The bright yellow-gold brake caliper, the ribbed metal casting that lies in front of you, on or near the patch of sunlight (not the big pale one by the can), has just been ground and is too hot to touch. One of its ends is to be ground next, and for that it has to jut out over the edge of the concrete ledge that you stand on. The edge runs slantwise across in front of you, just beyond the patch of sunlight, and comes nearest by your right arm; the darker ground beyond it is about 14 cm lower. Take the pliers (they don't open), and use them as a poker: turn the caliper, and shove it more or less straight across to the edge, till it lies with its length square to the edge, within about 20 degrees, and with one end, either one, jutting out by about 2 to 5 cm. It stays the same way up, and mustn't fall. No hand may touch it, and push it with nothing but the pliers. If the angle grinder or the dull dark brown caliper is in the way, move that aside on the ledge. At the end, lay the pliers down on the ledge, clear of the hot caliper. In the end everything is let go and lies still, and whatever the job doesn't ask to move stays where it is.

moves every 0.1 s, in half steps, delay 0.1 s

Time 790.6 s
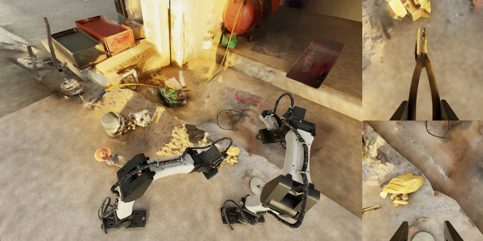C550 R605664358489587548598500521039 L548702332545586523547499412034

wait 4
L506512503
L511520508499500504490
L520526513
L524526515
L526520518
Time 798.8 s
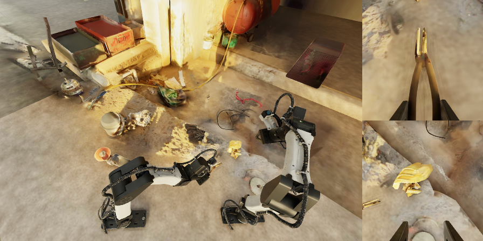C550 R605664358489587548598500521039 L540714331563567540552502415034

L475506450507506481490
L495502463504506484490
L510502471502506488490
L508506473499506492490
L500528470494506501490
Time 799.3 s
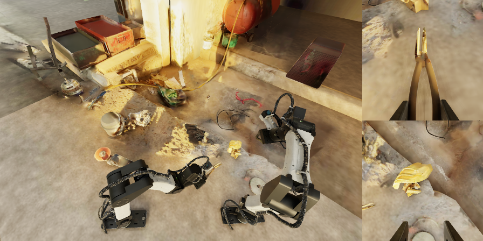C550 R605664358489587548598500521039 L542711330570556544552502415034

L494546469491506509490
L491558466488506514490
L491552466488508514490
L496542467488508511490
L498538469488508511490
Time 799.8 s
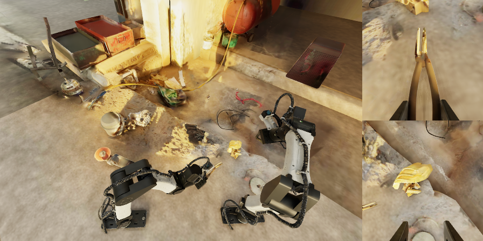C550 R605664358489587548598500521039 L543713331570556544552502415034

L496542467488508511490
L494542467488508511490
L491542466488508511490
L493538467488508511490
L493534467491508509490
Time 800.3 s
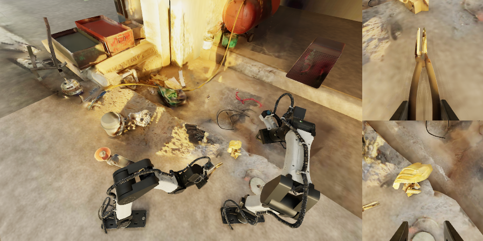C550 R605664358489587548598500521039 L543714331569557544552502415034

L493532467491508509490
L491534464491508509490
L489536464488508511490
L489536464488508511490
L489536464488508511490
L489536464488508511490
L489536464488508511490
L489536466490508511490
L486534472490506511490
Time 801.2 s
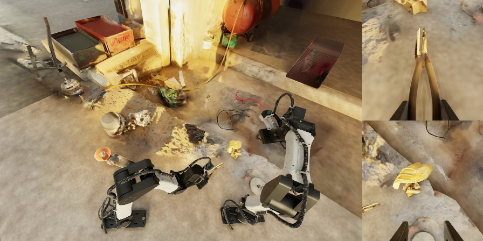C550 R605664358489587548598500521039 L544714330570557543552501414034

L483532479492504511490
L482528483493504509490
L484528484493504509490
L484526484493504509490
L484526484493502509490
L484526484493504507490
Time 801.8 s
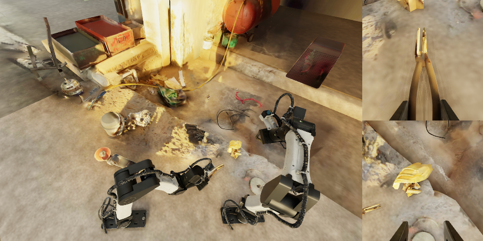C550 R605664358489587548598500521039 L544715329570558542551501414034

L484526484493504507490
L484526484493504507490
L484526484493504507490
L484526484493504507490
L484526484493504507490
L484526484493504507490
L484524486495504507490
L488520488495502507490
L493512493
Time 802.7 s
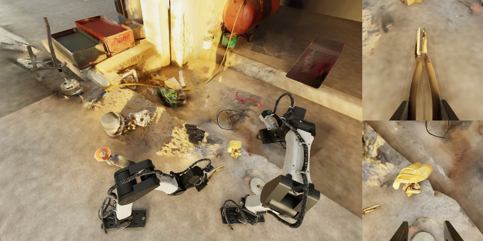C550 R605664358489587548598500521039 L543717328569560540550500414034

L497506495
L497504495
L498504498
L498504498
L498504498
L498502498
L498502498
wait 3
L500500498500500500525
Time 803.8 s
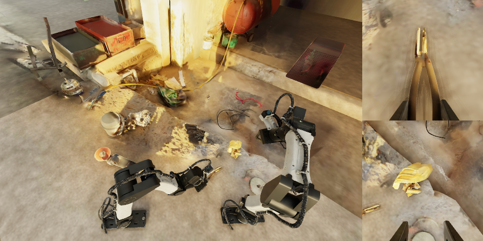C550 R605664358489587548598500521039 L542718327568562540550500414034

L500500498500500500525
L500500498500500500522
hold
hold
hold
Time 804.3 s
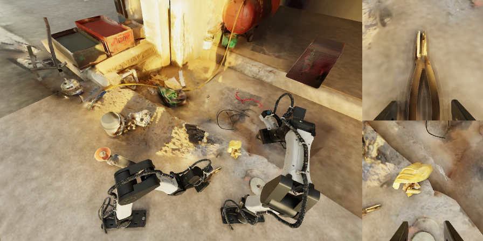C550 R605664358489587548598500521039 L542718327568562539550500413058

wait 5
L479474491499500504500
L460448482497500508500
L443426474497500510500
L433418471494500513500
L424434465491500519500
L415456460488500527500
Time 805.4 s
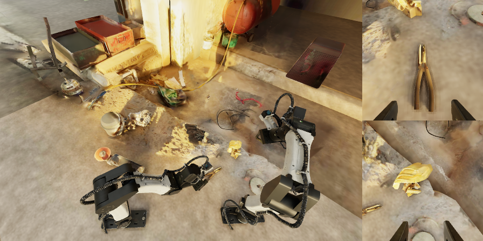C550 R605664358489587548598500521039 L537701325570559540550500413058

L443474474491500523500
L478484487494500513500
L502494500497500508500
L513490506500500502500
L517488508502500500500
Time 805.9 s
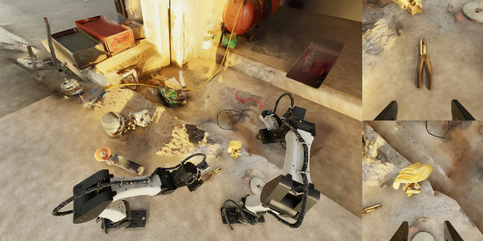C550 R605664358489587548598500521039 L532696322567563538550500413058

L513492508
L517488508502500498500
L521486511503498496500
L519486511
L519482511503498494500
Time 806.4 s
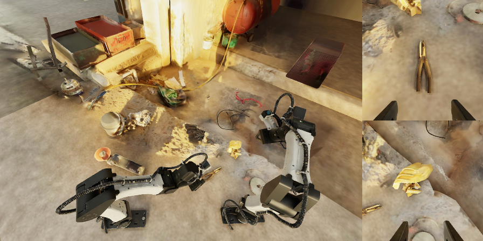C550 R605664358489587548598500521039 L534697322567564538549500413058

L518480513505498495500
L516480512505498495500
L517480510505498495500
L515482510505500495500
L513482510
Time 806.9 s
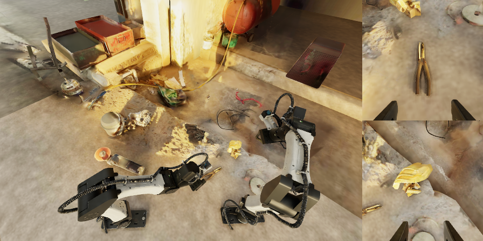C550 R605664358489587548598500521039 L535697322568563538549500413058

L511484510
L511486510
L509486509
L509488509
L509488509
L509488509
L509488509
L509488509
L507488509
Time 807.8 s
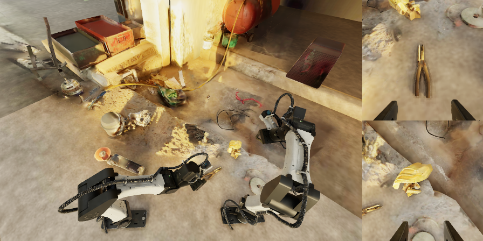C550 R605664358489587548598500521039 L535696323568562538549500413058

L505490507
L501494504
L499496504
L499496504
L501496504
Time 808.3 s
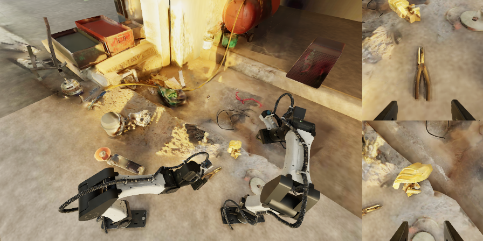C550 R605664358489587548598500521039 L536695323569561539549500413058

L501496504
L499496504
L499498504
hold
hold
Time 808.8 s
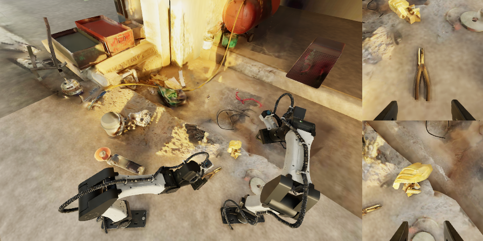C550 R605664358489587548598500521039 L536695323569561539549500413058

hold
hold
hold
hold
hold
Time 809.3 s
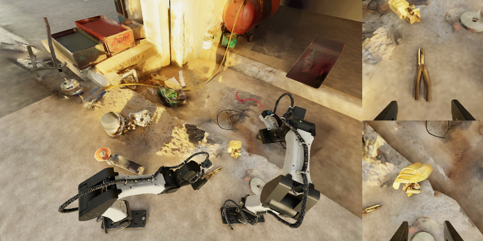C550 R605664358489587548598500521039 L536694323569561539549500413058

done
